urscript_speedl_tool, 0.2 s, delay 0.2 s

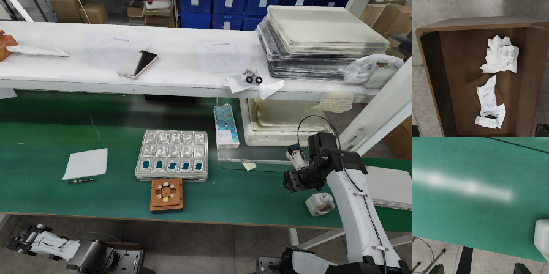R 321 637 298, -5 97 22, 98 1 18, 56. L -636 1271 154, 0 100 -1, 8 1 100, 91. Camera 1466, 2 79 62, 100 -2 0

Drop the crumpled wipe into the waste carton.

speedl(in_tool([0.000, 0.000, 0.000, 0.00, 0.00, 0.00]), a=5) # right
rq_move(98) # right
speedl(in_tool([0.031, 0.003, -0.138, -0.01, 0.05, 0.00]), a=5) # left
rq_move(1) # left
